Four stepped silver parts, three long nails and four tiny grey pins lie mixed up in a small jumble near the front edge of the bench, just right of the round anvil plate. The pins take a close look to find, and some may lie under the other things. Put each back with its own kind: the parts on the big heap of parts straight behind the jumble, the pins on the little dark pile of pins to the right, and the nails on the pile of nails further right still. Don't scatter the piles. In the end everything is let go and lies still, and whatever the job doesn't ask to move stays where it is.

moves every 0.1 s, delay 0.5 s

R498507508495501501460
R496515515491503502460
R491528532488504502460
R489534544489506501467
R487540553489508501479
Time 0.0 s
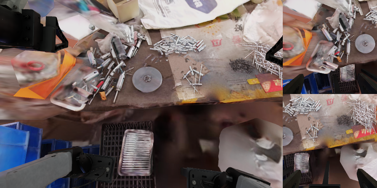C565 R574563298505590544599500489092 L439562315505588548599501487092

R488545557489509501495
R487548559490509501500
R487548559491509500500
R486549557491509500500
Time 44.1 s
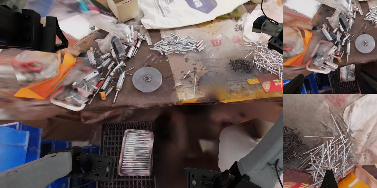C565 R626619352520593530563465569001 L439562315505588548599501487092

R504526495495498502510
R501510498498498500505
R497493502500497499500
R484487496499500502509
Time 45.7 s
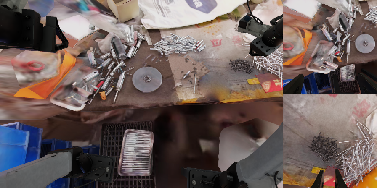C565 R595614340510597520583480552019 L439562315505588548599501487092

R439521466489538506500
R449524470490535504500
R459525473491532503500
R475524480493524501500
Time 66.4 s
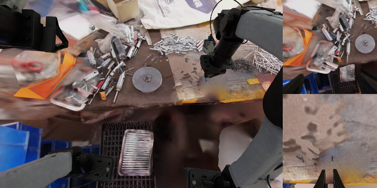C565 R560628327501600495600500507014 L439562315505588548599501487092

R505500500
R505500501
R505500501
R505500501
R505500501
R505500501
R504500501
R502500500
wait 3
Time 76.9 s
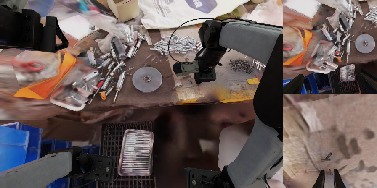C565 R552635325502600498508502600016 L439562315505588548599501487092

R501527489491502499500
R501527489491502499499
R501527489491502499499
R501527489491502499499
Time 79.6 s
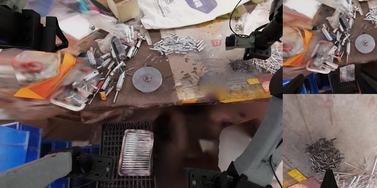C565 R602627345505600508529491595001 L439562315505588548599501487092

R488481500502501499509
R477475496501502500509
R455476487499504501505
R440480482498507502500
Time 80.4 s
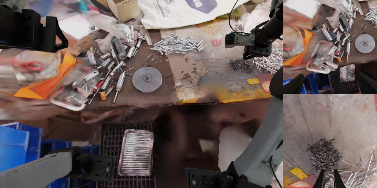C565 R598623345506599510528489595016 L439562315505588548599501487092

R437512478495516501500
R439515479495516501500
R451518483496515500500
R462521485497515500500
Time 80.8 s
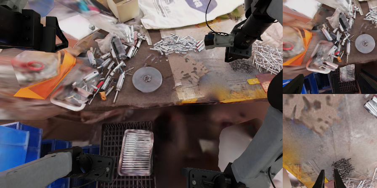C565 R574618337503600506530494595016 L439562315505588548599501487092

R478521490498513499500
R489519494499511499500
R497512498499508499500
R501507498499506499500
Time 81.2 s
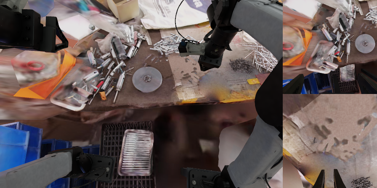C565 R549622329502600499538500593016 L439562315505588548599501487092

R502505499499504499500
R502505498499503499500
R502505498499503499500
R502505499499503499500
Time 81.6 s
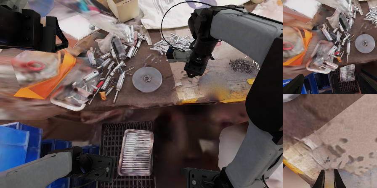C565 R543627327502600498545501589016 L439562315505588548599501487092

R502505499499503499500
R502504499
R502505499
R502505499
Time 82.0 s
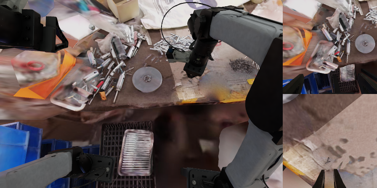C565 R543627327502600498546501589016 L439562315505588548599501487092

R502505499
R502504499
R502504499
R502504499
R502504499
R502505499
R502504499
R502504500
R502503500
R501503500
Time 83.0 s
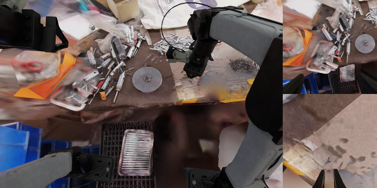C565 R543627327502600498547501588016 L439562315505588548599501487092

R502503500
R502503500
R501503500
R502504500
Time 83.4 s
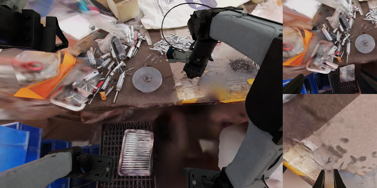C565 R543627327502600498548501588016 L439562315505588548599501487092

R502503500
R501503500
R502503500
R502509500
R501515499
R501519498
R501521497
R501522497
R502525495496500499500
R502525494494500499500
R502525493493500499500
R502526493492500498500
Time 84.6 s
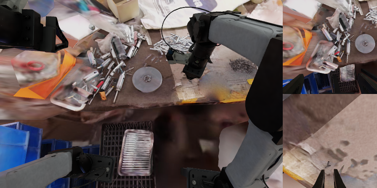C565 R543631327502600500548499588016 L439562315505588548599501487092

R502526493492500498500
R502525493492500499500
R502528492492500498500
R502529492491500498483
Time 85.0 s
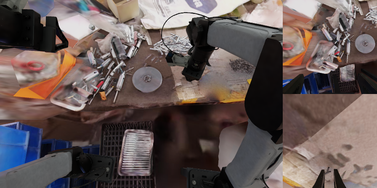C565 R543634327502600498548500588016 L439562315505588548599501487092

R502529491491500498483
R501529489490500499500
R501529488491500499500
R501529488491500499500
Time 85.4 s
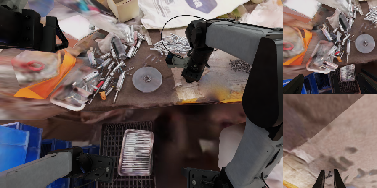C565 R543635326502600497548501588016 L439562315505588548599501487092

R501529488490500499500
R501529488490500499499
R501529488491500499499
R501529488491500499499
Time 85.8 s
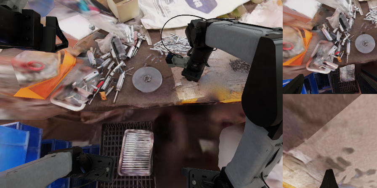C565 R543635327503600498548500588002 L439562315505588548599501487092

R501529488490500499499
R500510493495500500499
R499491498500500501499
R499484499
R499478500
R509469508
R520463516505502501499
R541466523506505501499
R560471526506509501499
R570481526505511500499
R571491525504512500499
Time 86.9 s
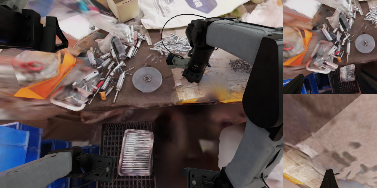C565 R543632324504600494548504587002 L439562315505588548599501488092

R569505523501513500499
R569515520498514501499
R568520519498514501499
R566521519500514501499
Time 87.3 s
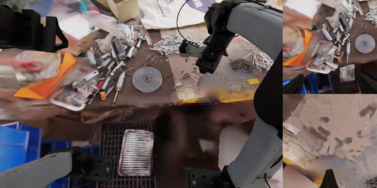C565 R560621331503600500559499581002 L439562315505588548599501488092

R555524516500513501499
R546526512500513501499
R529528508499511501499
R518527504498509502499
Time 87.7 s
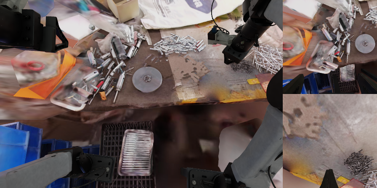C565 R580621338503600501571497570002 L439562315505588548599501488092

R509520502498506502499
R507514503499504501499
R506509504500503501514
R506508504500502500508
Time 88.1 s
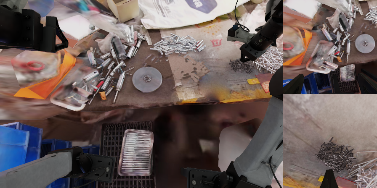C565 R599627342504600502581496558002 L439562315505588548599501488092

R503496506502501500500
R499483507504500499500
R488475503504502499508
R478469498503504500508
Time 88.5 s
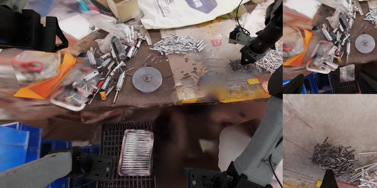C565 R600630342503600500583497555003 L439562315505588548599501488092

R459467490502508501500
R444472484502511502500
R437484479500516502500
R436492480499519503500
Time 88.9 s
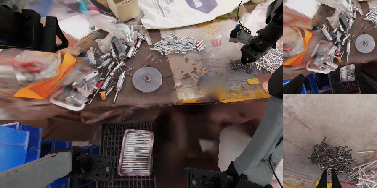C565 R600629343504600502584496554010 L439562315505588548599501488092

R437499479498522503500
R438503479498523502500
R440506480498524502500
R442509481498524501500
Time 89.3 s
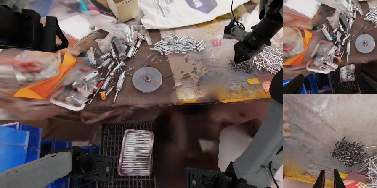C565 R586620339503600502587496550016 L439562315505588548599501488092

R453513484499523501500
R462516487499521501500
R478515492500517500500
R489513496500512500500
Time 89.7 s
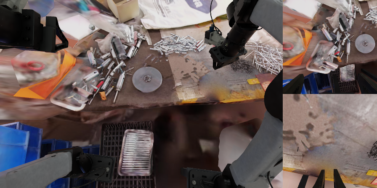C565 R564621331502600498593499536016 L439562315505588548599501488092

R496506499501508500500
R499502500501505500500
hold
hold
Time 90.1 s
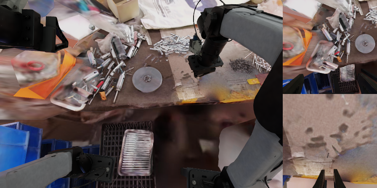C565 R547627326502600495599499517016 L439562315505588548599501488092

hold
hold
hold
hold
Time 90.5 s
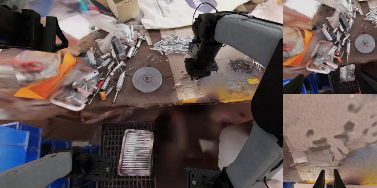C565 R546629325502600495599499510016 L439562315505588548599501488092

hold
hold
hold
hold
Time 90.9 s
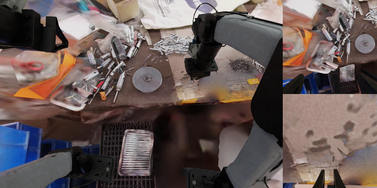C565 R546629325502600495600499510016 L439562315505588548599501488092

hold
R507505501500506500500
R514510502500513500500
R514512501499514500500
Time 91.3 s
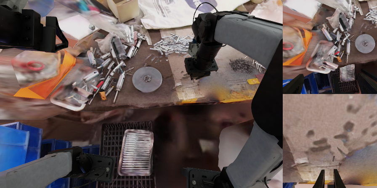C565 R546629326501600496600499510016 L439562315505588548599501488092

R513512500498513500500
R510514499498509500500
R507516499498505500500
R506520496496503500500
R506523496495503500500
R506525494493502500500
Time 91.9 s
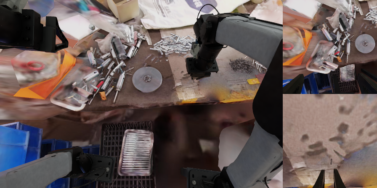C565 R548630326501600498600499501016 L439562315505588548599501488092

R506527493492502500500
R506529491491502500500
R505529491491502500500
R505528491491502500500
